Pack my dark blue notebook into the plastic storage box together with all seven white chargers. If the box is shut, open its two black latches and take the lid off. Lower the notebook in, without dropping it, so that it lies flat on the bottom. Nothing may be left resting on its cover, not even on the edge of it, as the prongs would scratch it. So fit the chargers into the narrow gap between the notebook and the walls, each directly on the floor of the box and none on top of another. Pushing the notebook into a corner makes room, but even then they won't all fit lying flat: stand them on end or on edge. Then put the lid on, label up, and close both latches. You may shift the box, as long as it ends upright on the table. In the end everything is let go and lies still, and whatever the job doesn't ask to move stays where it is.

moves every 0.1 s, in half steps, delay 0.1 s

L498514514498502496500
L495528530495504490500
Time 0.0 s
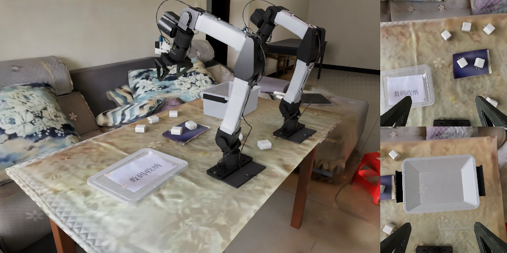C523 R577565617466588534568499573093 L481566521467588533571500571093

L496546551490508487500
L496556563490508484500
L497558566490508487500
L498540543495504490500
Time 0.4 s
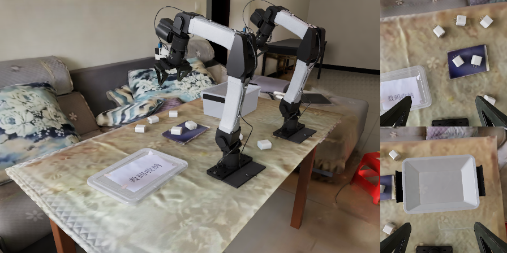C523 R577565617466588534568499573093 L481574531477593530576497565093

L503540542492504491479
L507544551492504491479
L509556563489508488490
L504544545491504492500
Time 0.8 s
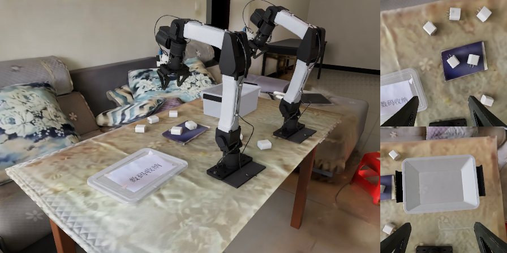C523 R577565617466588534568499573093 L483582539485595526579496562072

L508544543491502492500
L514546549491504495500
L519558558488506492500
L515548541490504494500
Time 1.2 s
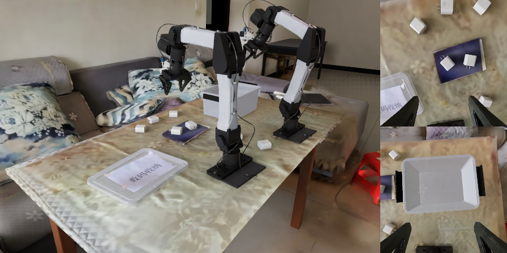C523 R577565617466588534568499573093 L486590547490597521582496558072

L516548537490502494500
L520550541490504494500
L528562550487506494500
L520550538490504494500
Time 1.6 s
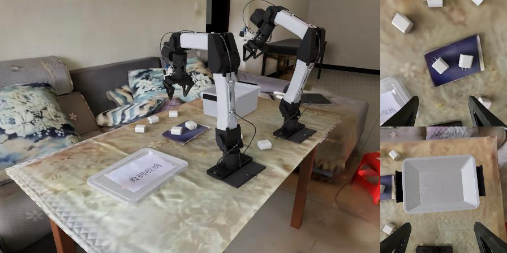C523 R577565617466588534568499573093 L490598554496599515584496554072

L524550534490502497500
L528552535490504497500
L537564542485506495500
L528554529487504497500
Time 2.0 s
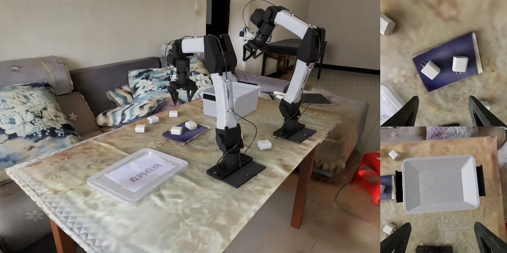C523 R577565617466588534568499573093 L495606560499600509586496550072

L528554526488502498500
L529550527490502499500
L533552526488504498500
L530556520488502498500
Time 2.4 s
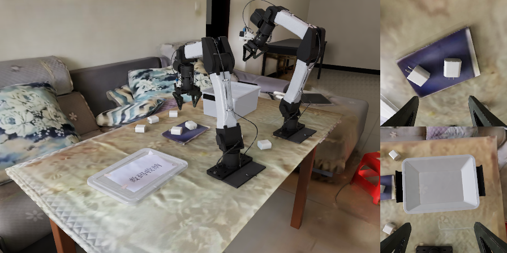C523 R577565617466588534568499573093 L501614564501600503588498547072

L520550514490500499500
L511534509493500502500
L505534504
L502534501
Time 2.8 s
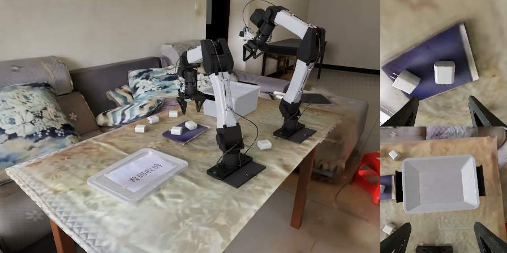C523 R577565617466588534568499573093 L503619566501600500589499546072

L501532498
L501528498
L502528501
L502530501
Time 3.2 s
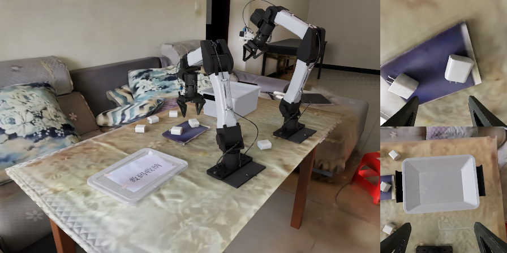C523 R577565617466588534568499573093 L503622566501600500589499546072

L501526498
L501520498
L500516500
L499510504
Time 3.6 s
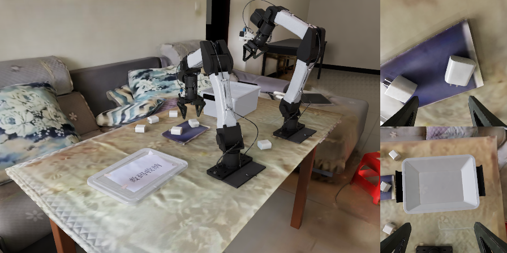C523 R577565617466588534568499573093 L503624566501600500589499546072

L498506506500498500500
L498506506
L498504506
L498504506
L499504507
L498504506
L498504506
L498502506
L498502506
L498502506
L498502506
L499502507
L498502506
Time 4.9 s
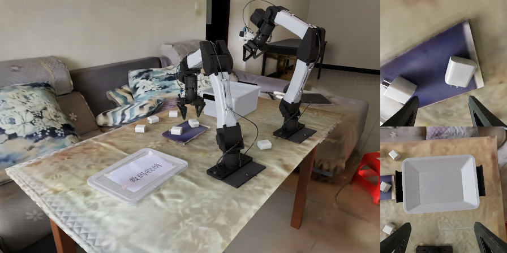C523 R577565617466588534568499573093 L503625566501600499589499546072

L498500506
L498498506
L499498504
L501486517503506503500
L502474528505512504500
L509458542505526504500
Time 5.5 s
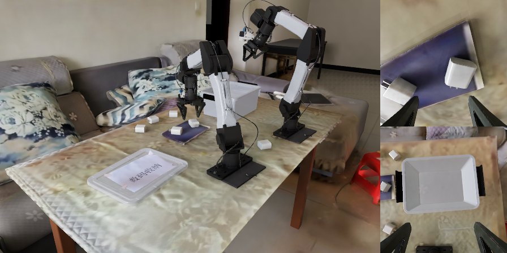C523 R577565617466588534568499573093 L503624568501600501589499546072

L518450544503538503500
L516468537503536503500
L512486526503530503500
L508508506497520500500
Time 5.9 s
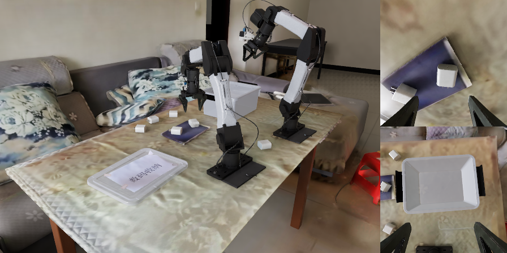C523 R577565617466588534568499573093 L506618574500600503595499532072

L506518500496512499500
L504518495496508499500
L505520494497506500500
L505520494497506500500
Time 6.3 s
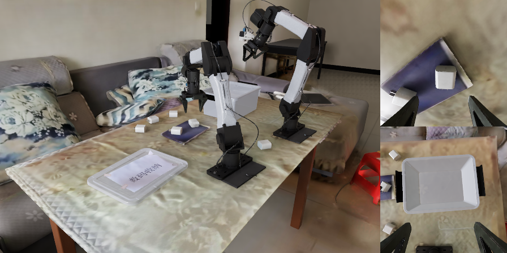C523 R577565617466588534568499573093 L506620575500600502596499529072

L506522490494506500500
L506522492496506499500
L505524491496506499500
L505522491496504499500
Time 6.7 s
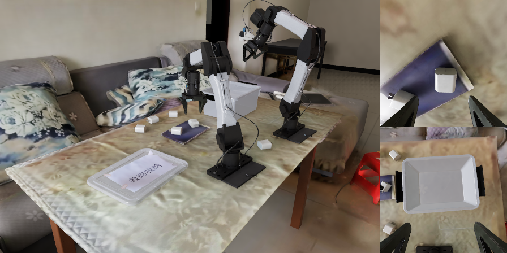C523 R577565617466588534568499573093 L506622575500600502596499529072

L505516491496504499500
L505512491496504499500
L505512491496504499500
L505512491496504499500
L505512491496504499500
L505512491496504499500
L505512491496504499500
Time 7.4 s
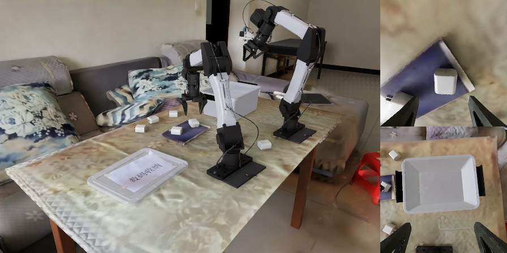C523 R577565617466588534568499573093 L506623574500600501596499529072

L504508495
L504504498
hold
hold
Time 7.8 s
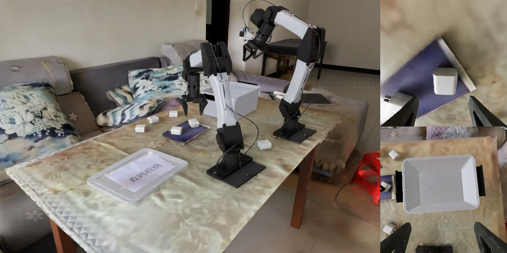C523 R577565617466588534568499573093 L507624574501600500596499527072

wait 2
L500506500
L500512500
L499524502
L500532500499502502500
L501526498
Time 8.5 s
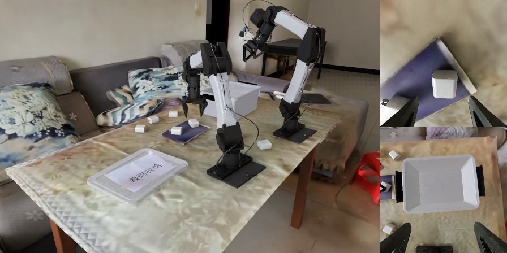C523 R577565617466588534568499573093 L506627574501600501596499527072

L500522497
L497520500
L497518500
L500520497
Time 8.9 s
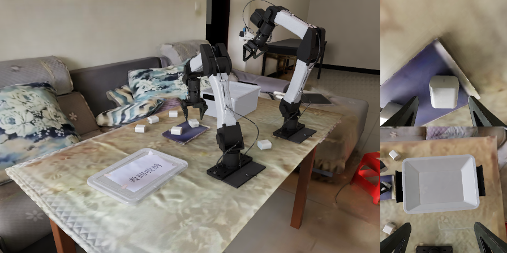C523 R577565617466588534568499573093 L507631574500600500596500526072

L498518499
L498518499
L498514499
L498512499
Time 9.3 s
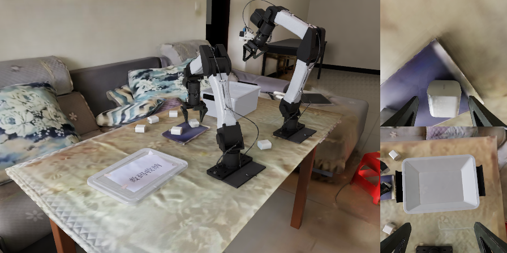C523 R577565617466588534568499573093 L507634574500600500596500526072

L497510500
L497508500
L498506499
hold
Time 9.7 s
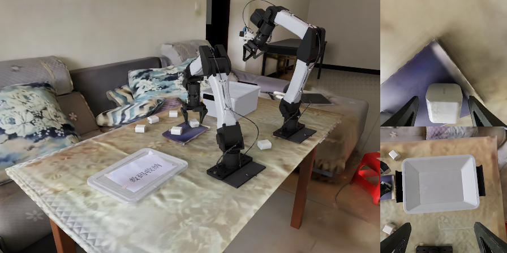C523 R577565617466588534568499573093 L507635574500600500597500526072

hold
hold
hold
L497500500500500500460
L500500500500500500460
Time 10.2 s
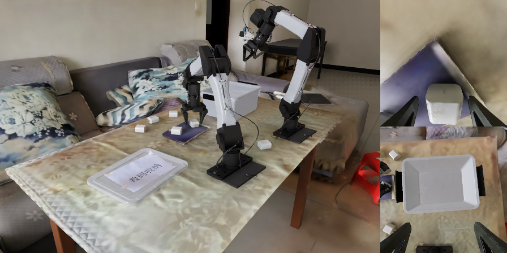C523 R577565617466588534568499573093 L507635574500600500597500526051

L500500500500500500460
L497500500500500500460
L500500500500500500460
L500500500500500500460
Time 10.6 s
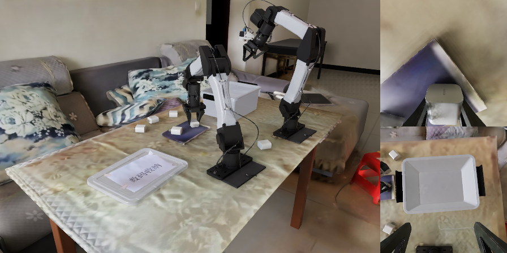C523 R577565617466588534568499573093 L507635574500600500597500526042

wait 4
L497490503
L496480507503500500490
L495452509504500501490
L494424513509500502490
L494410510510494503490
L495402506513488503490
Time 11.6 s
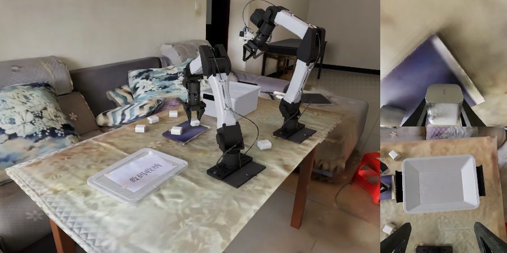C523 R577565617466588534568499573093 L507632572501600496597500526042

L501414477513474503490
L505422457515460505490
L509436434512448505490
L511452425509442502490
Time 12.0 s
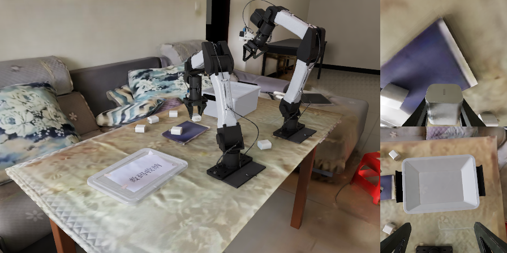C523 R577565617466588534568499573093 L510624565501600497593500538042

L510464424509440502490
L508468426510438503490
L508472426510436503490
L510476427510436503490
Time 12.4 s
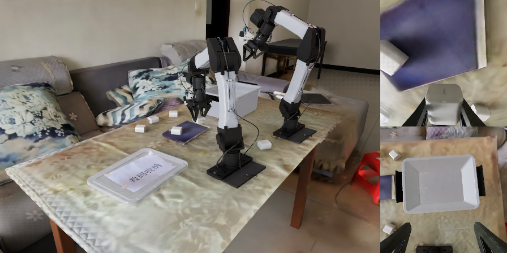C523 R577565617466588534568499573093 L513623551501600497580501561042

L511482425509436502490
L512488424509436502490
L514496425509434502490
L515500426509434502490
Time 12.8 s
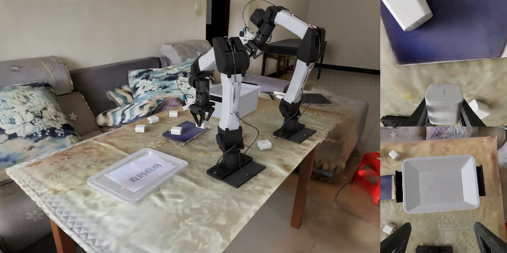C523 R577565617466588534568499573093 L516624537501600497559502581042

L516508429509438502490
L516512435509440502490
L508504460507456504490
L503514479506466502490
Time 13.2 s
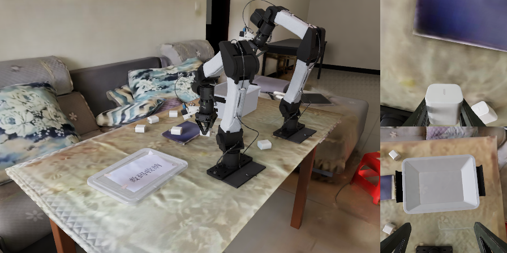C523 R577565617466588534568499573093 L520627525501600498537502593042

L498524490507476504490
L499522489504480501490
L497518492504486501490
L493514502506490502490
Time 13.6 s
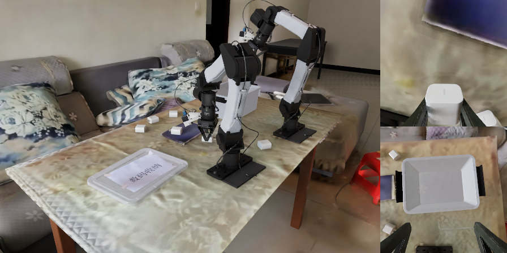C523 R577565617466588534568499573093 L520633524501600499530501595042

L494516500504492501490
L497514497500492500490
L495512496500492500490
L496512499500492500490
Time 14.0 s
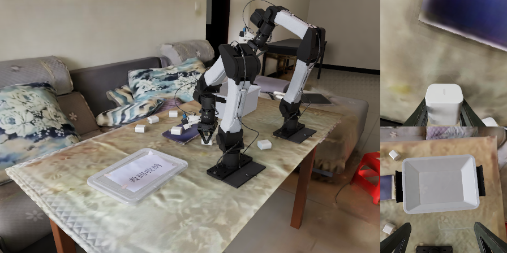C523 R577565617466588534568499573093 L520636524501600499529501596042

L494512500502492501490
L496512499502492501490
L496506499502494501490
L496502499502494501490
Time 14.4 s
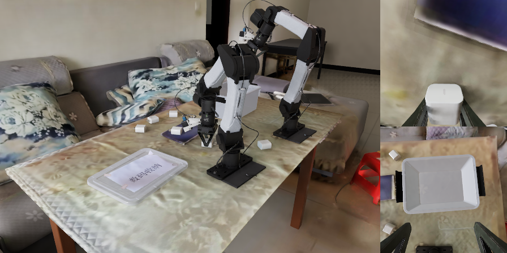C523 R577565617466588534568499573093 L520638524501600499529501596042

L496502499502494501490
L496502499502494501490
L496502499
L497502497
L497502497
L497502497
L497502497
L497502497
L497500497
L497502497
L497500497
L497500497
L497500497
L497500497
L497500497
L497500497
L497500497
R482504503500498500500 L497500497500496500525
R462508507498494499500 L497500497500496500525
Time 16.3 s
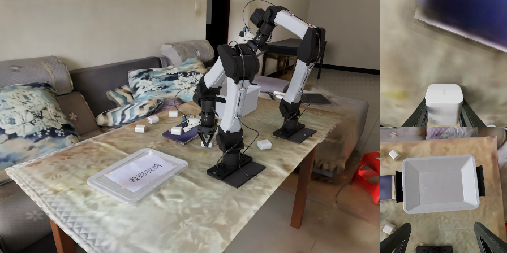C523 R577565617466588533568499573093 L520638524500600499528500596044

R437516509496490499500 L496500499500496500521
R420518508496490499500 L494496500
R414512505499490502500 L496494502
R444500504 L496494502
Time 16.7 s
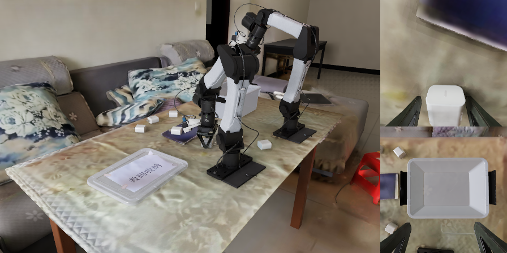C523 R565571617465590526562501579093 L520639523501600499527501596065

R445500500503498503500 L495482506504498501500
R434504497503496503500 L494470510506498502500
R417512495502492501500 L491458513507498504500
R440510499 L489458519510498503500
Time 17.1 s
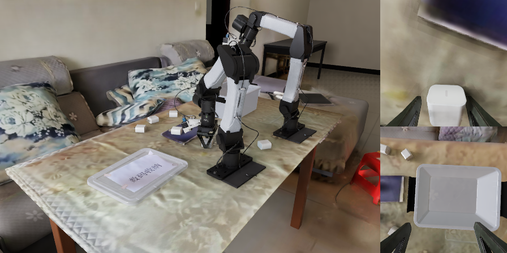C523 R554574616464590523557502582093 L521638522501600498527502596065

R441508495502498501480 L486448525512498505500
R434506488503496503480 L489442519510498503500
R419510481503494503490 L490436518510498503500
R441510486 L490446521512498505500
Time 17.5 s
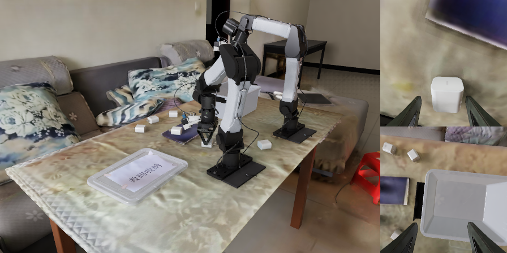C523 R544578613464591520553502585073 L520633523501600498527501596065

R442512485503498500500 L484448518512498505500
R437510481502496501500 L480444514509498505500
R424516472502494501500 L477438515509500505500
R443512480 L480446517512502505500
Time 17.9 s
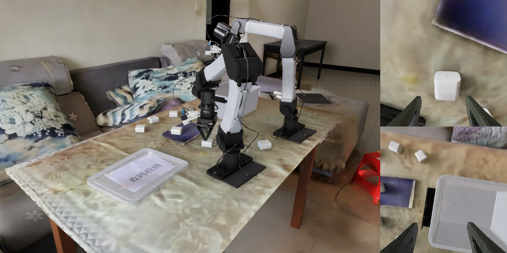C523 R534582609464592517549503587073 L519628523501600499525501597065

R446512477502498501500 L461448509510504506500
R440512472503496503500 L442446498509506505500
R426518463503494503500 L427442496510508506500
R445516472 L445452503509512508500
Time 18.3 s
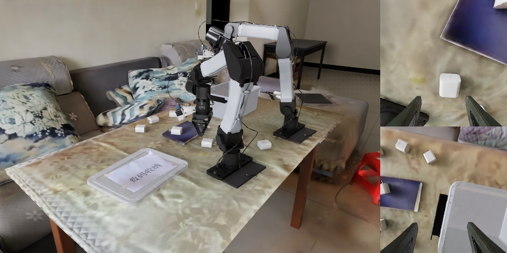C523 R525586603464592514544503590073 L511623522500600501523499597065

R448516471504498501500 L446454493508514506500
R446514467503498503500 L437452481505514507500
R435520455503494503500 L424448475505512507500
R449516467 L442456485505514507500
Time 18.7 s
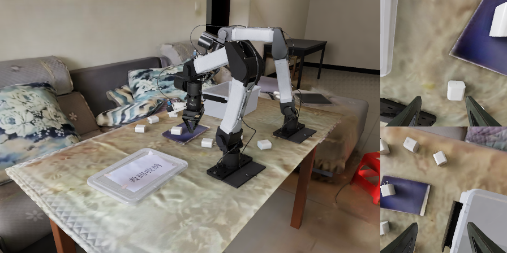C523 R517591596465593513540503592073 L502618518498600503524498597065

R452518464503498500500 L447458479505516507500
R448516459503498503500 L445454469503516508500
R438522447503494503500 L434448460503514508500
R453518460 L450456476503514508500
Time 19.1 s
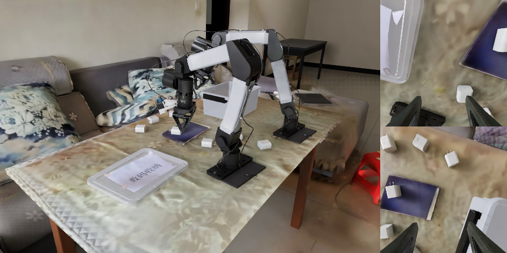C523 R510596589466593510536503593073 L493613512496600503526498597065

R456520460503498503500 L459462478502516507500
R454520455505498504500 L464464474502514507500
R448526440503496503500 L458460466502512507500
R460522455 L468464478502510507500
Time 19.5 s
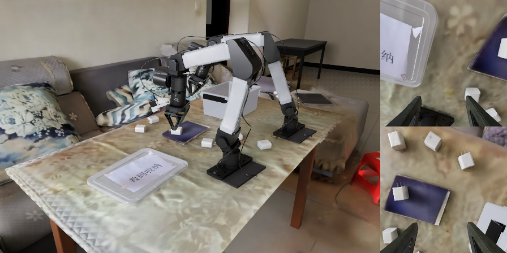C523 R504601580466594509532503595073 L487611507494600503529499596065

R462522455503498503500 L473466482502510507500
R459520452505498504500 L477466481502510507500
R457526437503496503500 L474464478502508507500
R463522450 L479468485502508507500
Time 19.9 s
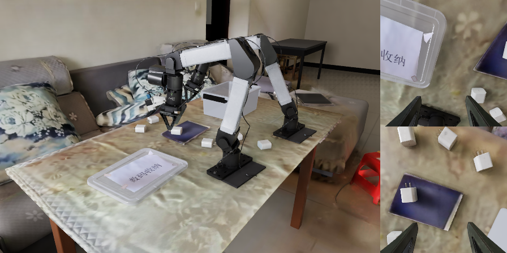C523 R500607571466594508528502596073 L484608503493600503531499595065

R466524450503498503500 L482472490500508506500
R463522448505498504500 L483472489502506504500
R462528433503496503500 L482470487502504504500
R470522448 L484472491502504507500
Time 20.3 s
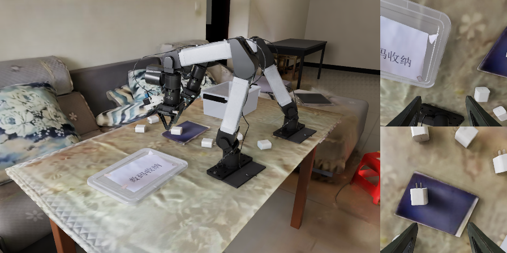C523 R496612562467594506524502597073 L483607500494600502532500595065

R473524448503498503500 L488476498503504505500
R472522450503498505500 L492478501503504505500
R471520451503498505500 L492476501503504505500
R477524459 L492476501503504505500
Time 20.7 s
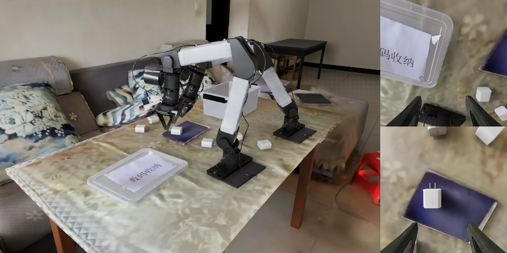C523 R494617553468594505520502598073 L483607500493600502533500594065

R477526472503502503500 L492478501503502505500
R479516485 L493478502503502505500
R481518492 L493478502503502505500
R481518497 L493478502
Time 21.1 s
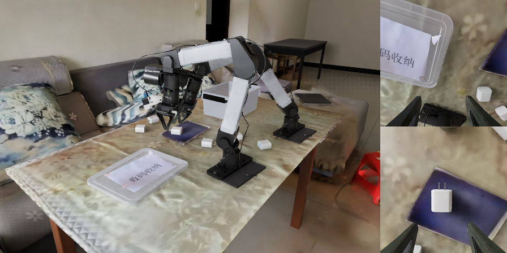C523 R492621550468595505520502598073 L482607499493600502534500594065

R483520499 L493478502
R492526501504502498500 L493478502
R496534502504502495500 L493478502
R496534502504502495500 L493480502
